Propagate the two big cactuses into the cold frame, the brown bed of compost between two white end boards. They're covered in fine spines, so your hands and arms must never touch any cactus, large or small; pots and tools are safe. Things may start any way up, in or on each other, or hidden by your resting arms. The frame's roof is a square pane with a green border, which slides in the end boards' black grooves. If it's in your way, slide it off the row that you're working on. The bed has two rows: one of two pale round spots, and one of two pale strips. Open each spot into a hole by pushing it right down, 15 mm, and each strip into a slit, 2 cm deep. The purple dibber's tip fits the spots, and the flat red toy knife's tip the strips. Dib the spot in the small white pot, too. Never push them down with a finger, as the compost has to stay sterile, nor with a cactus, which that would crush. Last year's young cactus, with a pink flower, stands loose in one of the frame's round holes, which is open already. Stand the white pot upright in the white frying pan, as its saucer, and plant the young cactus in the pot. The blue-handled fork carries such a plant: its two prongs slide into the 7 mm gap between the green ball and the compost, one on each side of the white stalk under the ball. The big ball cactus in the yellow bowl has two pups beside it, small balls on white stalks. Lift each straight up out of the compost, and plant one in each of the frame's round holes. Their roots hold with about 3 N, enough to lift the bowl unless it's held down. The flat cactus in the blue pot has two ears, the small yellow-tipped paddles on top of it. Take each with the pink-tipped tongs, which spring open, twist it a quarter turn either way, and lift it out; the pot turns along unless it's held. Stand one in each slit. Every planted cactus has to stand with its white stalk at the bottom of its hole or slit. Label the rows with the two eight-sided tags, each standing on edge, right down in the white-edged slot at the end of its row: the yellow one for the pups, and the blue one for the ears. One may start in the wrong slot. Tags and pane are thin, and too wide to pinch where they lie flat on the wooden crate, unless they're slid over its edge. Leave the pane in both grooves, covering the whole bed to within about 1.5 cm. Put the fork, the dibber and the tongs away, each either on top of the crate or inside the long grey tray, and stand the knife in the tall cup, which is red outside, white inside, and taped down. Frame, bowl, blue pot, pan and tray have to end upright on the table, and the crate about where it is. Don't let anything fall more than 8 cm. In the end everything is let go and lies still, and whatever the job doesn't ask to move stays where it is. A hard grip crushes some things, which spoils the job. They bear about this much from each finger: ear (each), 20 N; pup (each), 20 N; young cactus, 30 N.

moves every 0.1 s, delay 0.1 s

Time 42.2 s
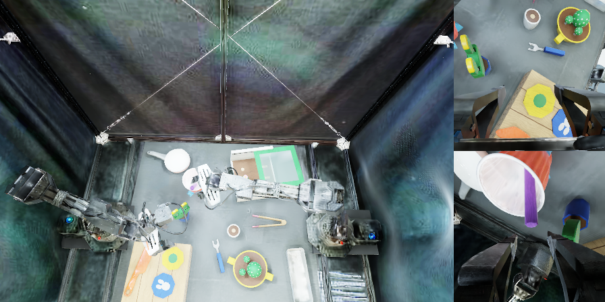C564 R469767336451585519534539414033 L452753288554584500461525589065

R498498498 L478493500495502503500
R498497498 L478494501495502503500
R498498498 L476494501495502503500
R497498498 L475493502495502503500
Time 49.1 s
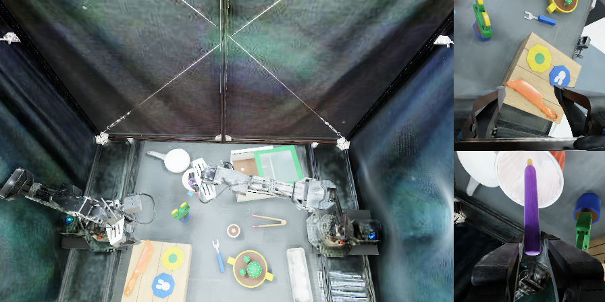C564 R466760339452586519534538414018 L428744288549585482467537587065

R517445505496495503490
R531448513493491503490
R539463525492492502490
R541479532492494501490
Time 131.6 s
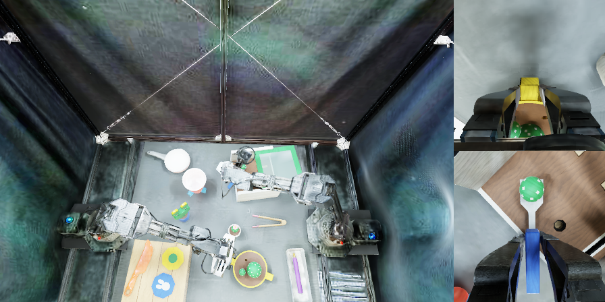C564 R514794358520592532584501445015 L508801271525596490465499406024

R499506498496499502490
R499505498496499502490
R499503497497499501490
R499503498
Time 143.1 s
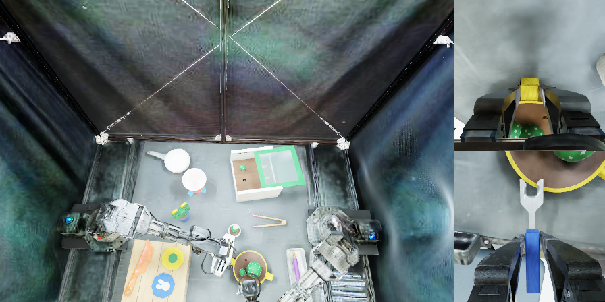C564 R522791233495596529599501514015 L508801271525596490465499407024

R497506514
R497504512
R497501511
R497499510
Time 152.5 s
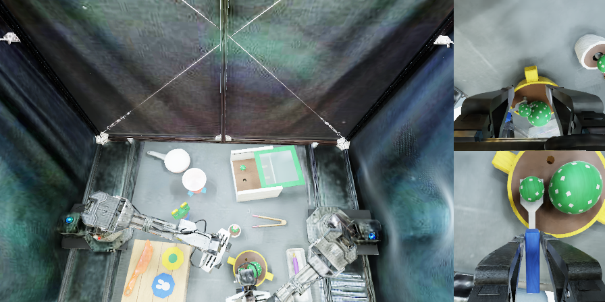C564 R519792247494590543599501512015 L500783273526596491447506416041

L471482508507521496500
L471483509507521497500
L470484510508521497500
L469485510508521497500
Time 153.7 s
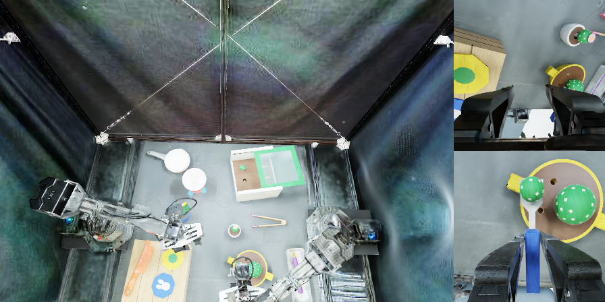C564 R514782253498589545600500505015 L473764281535593492409532474041

R490473532499509502490 L479495505506514498500
R492472534499510502490 L477495505507516498500
R493473531499510502490 L480497505506514499500
R494475534499510501490 L479497504506514499500
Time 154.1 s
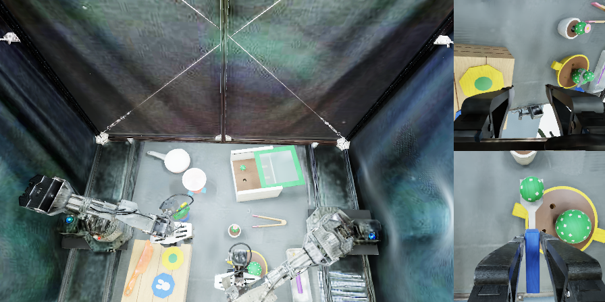C564 R511776263503589545600500494015 L466760283538592491407537493041

R495475537499511501490 L478497505507515499500
R496477534499511502490 L480498505506514499500
R496479536499511502490 L480499505506514498500
R495480538499511502490 L479498504507516498500
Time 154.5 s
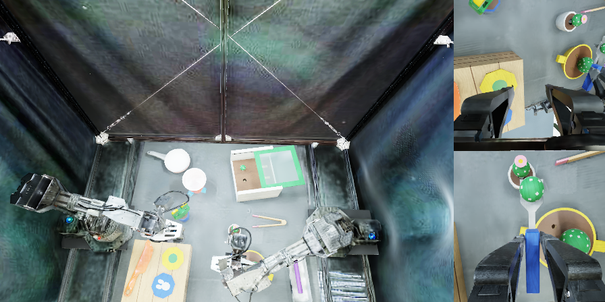C564 R510770275509589545598500481015 L459756285540591491409541511041

R495483535499511502490 L480498505506514499500
R495485539500511501490 L480498504506514499500
R496486540500511501490 L479499505507515499500
R496487536500510502490 L481499505507513499500
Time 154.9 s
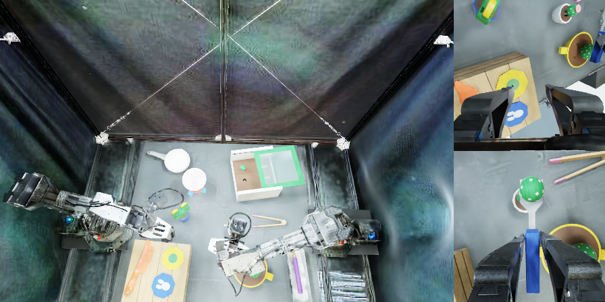C564 R509766286515589544595500469015 L452752286543590489415544529041

R497488539500511502490 L481500505507514499500
R498487541500511502490 L480499505507515498500
R498487538500510502490 L482501503506514499500
R499488540500510501490 L481500504506514499500
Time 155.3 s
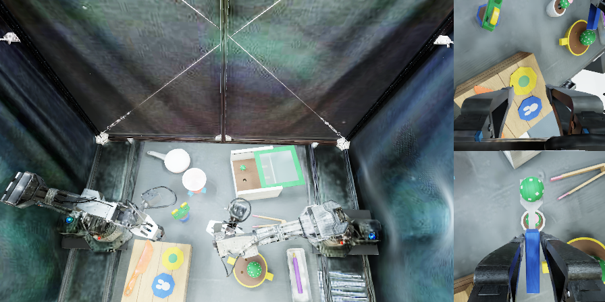C564 R508765299520589542590500457015 L445749288546588488424546546041

R499489542500511501490 L480500505507515499500
R500490538500510501490 L482501505507513499500
R500494540500510501490 L483501505507512499500
R500497541500510500490 L481500505507514498500
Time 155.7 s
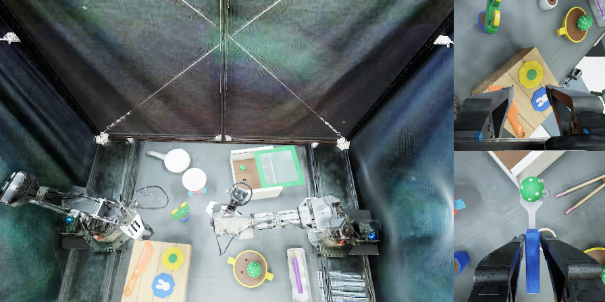C564 R508762312524589539585501447015 L438746289549586486436547561041

R500499538500510500490 L483501504507513499500
R501502540500510500490 L486503503506511500500
R501504542500511500490 L488504503506510500500
R500504538500509500490 L490504502505508500500
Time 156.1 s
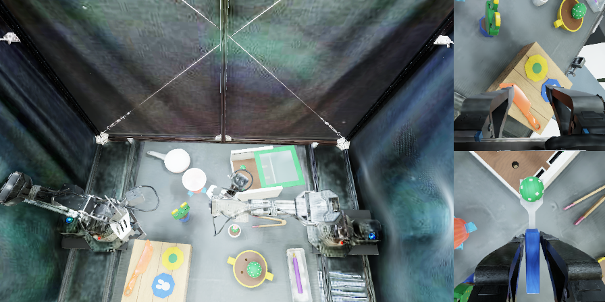C564 R508762324528589536578501437015 L431743290551584484448545573041

R501510538500510499490 L496505502503504502500
R501514538501511499490 L500507501502502503500
R501514535501510500490 L502508500502501503500
R503518533501511501490 L503507501502501503500
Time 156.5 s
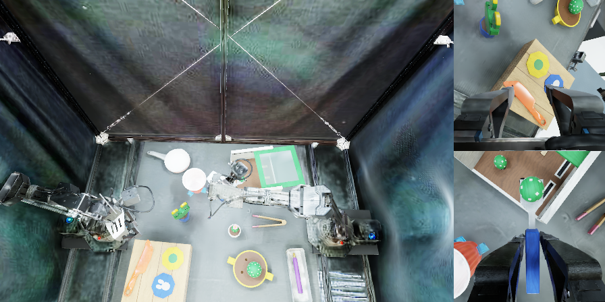C564 R508765336533588533570500429015 L428743290552584483453545576041

R503524531500512501490 L503507500502501503500
R503524526500511500490 L503508500502501503500
R506529520500509500490 L503507500502500503500
R507529513500507500490 L502505500
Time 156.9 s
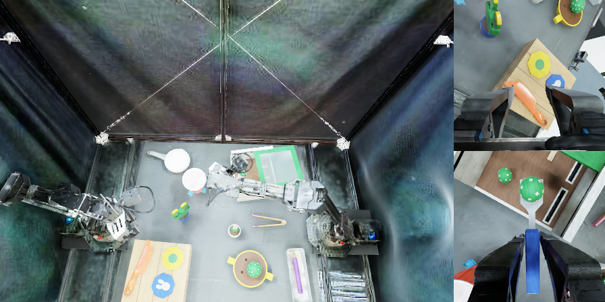C564 R509773346537588529561501421015 L429744291551585484452543577041

R507530509500506500490 L502503499
R507523507500505499490
R506519506499503500490
R506517505
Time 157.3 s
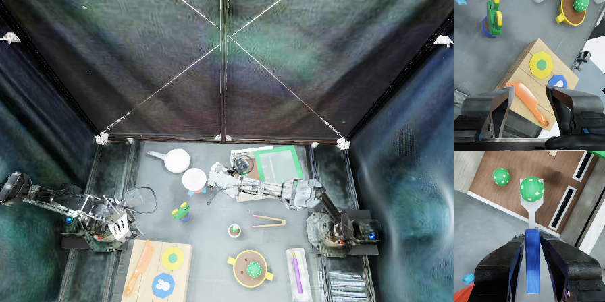C564 R510782348538588527556502417015 L429745291550585485452542577041

R506515504
R506513504499502501490
R504509504
R504507504
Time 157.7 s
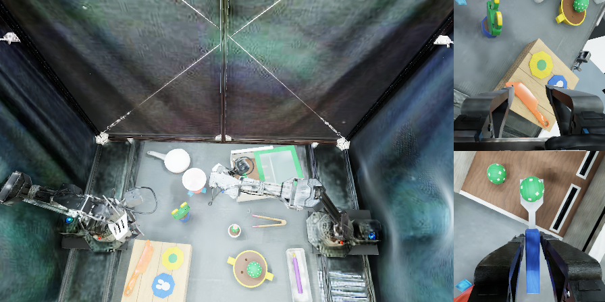C564 R511786348537589526556501417015 L429745291550585485452542577041

R504507504499502501490
R504508503
R504508503498502501490
R504506503
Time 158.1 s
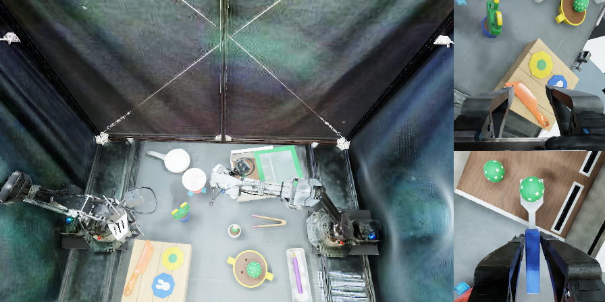C564 R511789348536590526556501417015 L429745290550585485452542577041

R504503504
R504501504
R504501504
R504501503
R503501502
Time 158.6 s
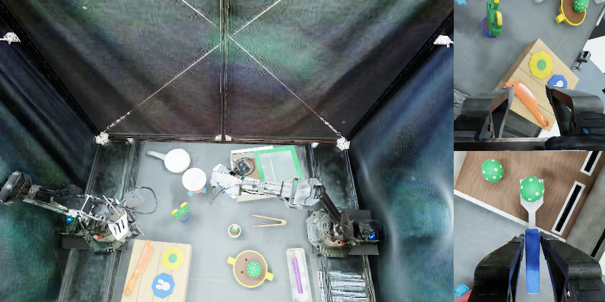C564 R511790348536590524555501417015 L429745290550585485452542577041

hold
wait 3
R500501500
R500502501500499501490
R500503501
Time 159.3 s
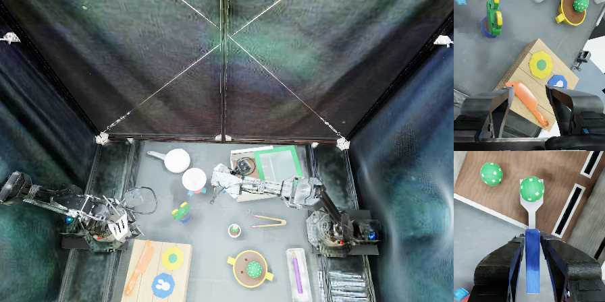C564 R512791349536590524555500416015 L429745290550585485452542577041

R500503501500500502490
R500503501
R500503500499500503490
R500503499498501503490
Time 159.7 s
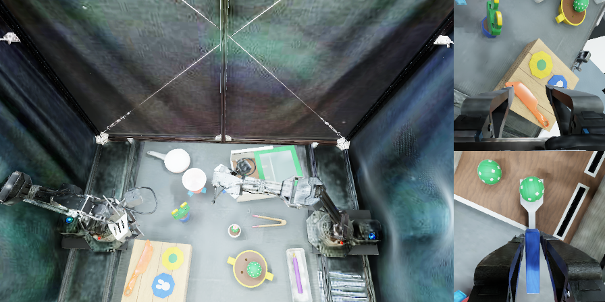C564 R512793349535591524555500417015 L429745290550585485452542577041

R500502498498500503490
R499501499499500503490
R499501498499500504490
R498500498498500504490
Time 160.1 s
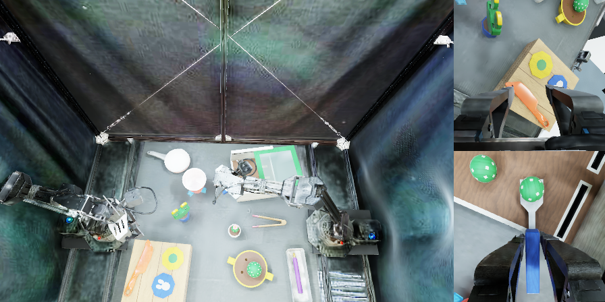C564 R512795348533592522555500416015 L429745290550585485452542577041

R498501499498500504490
R498500500498500504490
R498499500499500504490
R499498500
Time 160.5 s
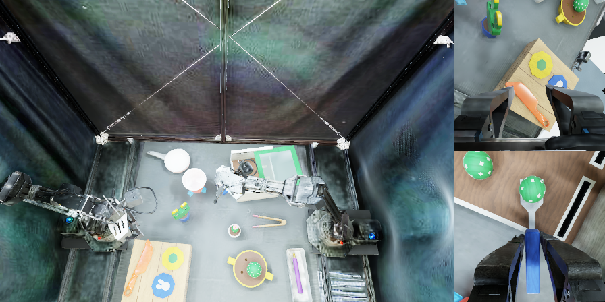C564 R512797348530593520554500416015 L429745290550585485452542577041

R499498499
hold
R499498499
hold
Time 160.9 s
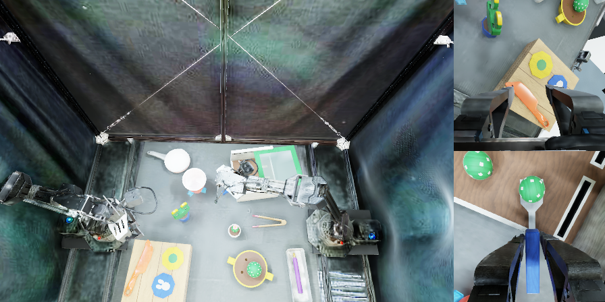C564 R512797348528594519554501416015 L429745290550585485452542577041

R497501499
R495502498
R494502497
R493502496
R493502496
R493503496
R491502493
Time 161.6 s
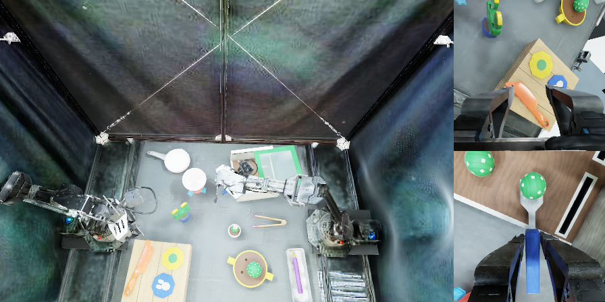C564 R511796348527594519554501416015 L429745290550585485452542577041

R490502492
R491502492
R491502492
R491502493
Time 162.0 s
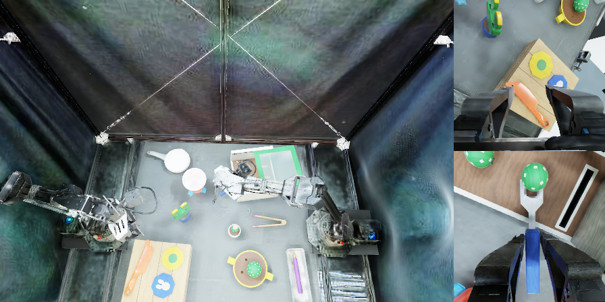C564 R509796347527594519554501416015 L429745290550585485452542577041

R490502492
R492502493
R495502494
R496501496
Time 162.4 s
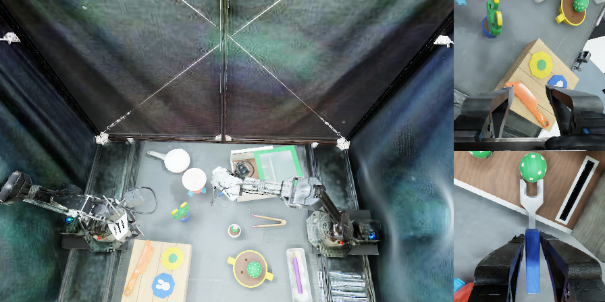C564 R507796346527594519554501416015 L429745290550585485452542577041

R497501497
R497501496
R496501497
R497502497
R496502496
R496502497
R497502497
R499501498
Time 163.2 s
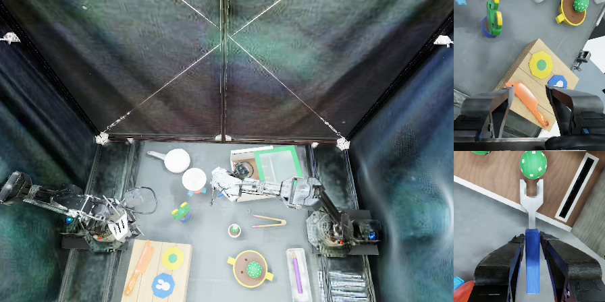C564 R507796345527594519554501416015 L429745290550585485452542577041

hold
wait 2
R495495497499500501490
R490490493498500503490
R488481491498500503490
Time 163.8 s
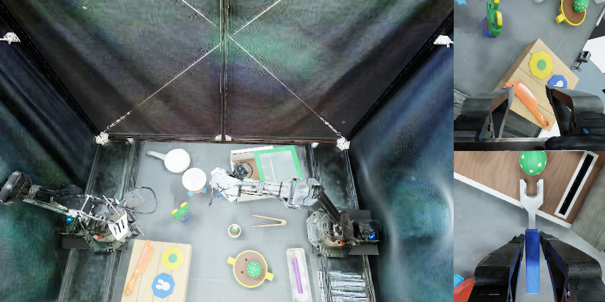C564 R506796345527594519554501416015 L429745290550585485452542577041

R490475492
R492465494501496501490
R495459496502493502490
R496459498503492502490
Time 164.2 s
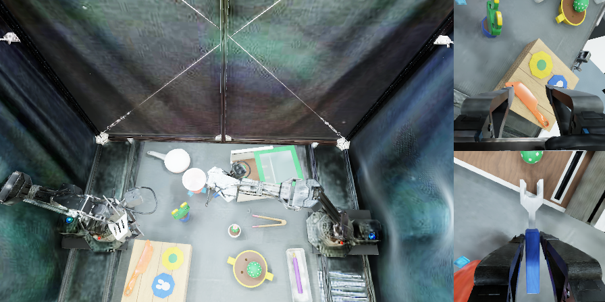C564 R503788342526595518555501417015 L429745290550585485452542577041

R502456496504491503490 L508502500501503499500
R508455494504489503490 L516504500502506499500
R512453491504488502490 L521505501503508499500
R518464482503489500490 L527506502503509498506
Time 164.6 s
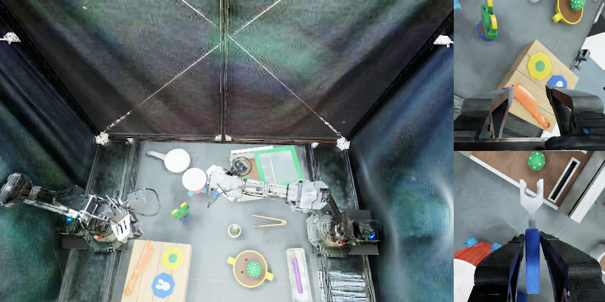C564 R503774340521594525564506424015 L432745290550585483457541580041

R521474473502490499490 L532506501504511497506
R523481468501489498490 L536506502504512497500
R516488478501492499490 L525501501502508497500
R518494479501493499490 L525499502501507496500
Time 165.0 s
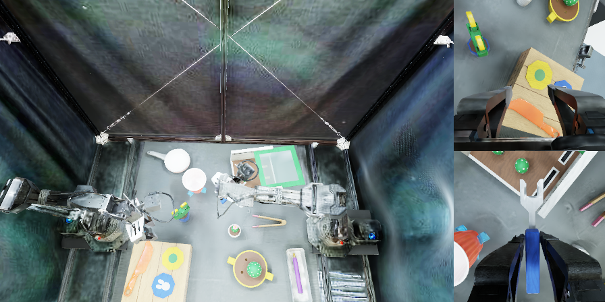C564 R509766331519594529573506432015 L442749291548586481469537588046

R522498475501492498490 L529500501502510495500
R525499468500491498490 L535502503503512495500
R517498476500493499490 L525500502502508496500
R517501477500493499490 L525501504502507496507
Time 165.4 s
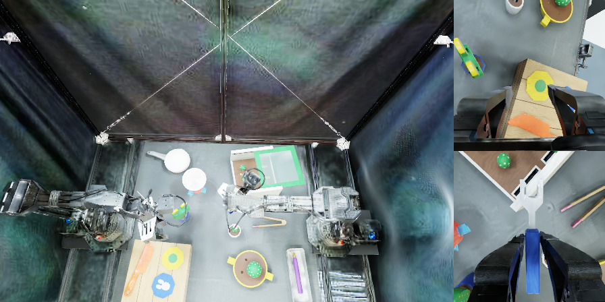C564 R516765322519593532579505439015 L451752291548585478482534592046

R522505476500493499490 L529502504502510495507
R526506470500492499490 L534505507503511494500
R518504478500493499490 L524501505501507495500
R519506478500493498490 L524501505502507495500
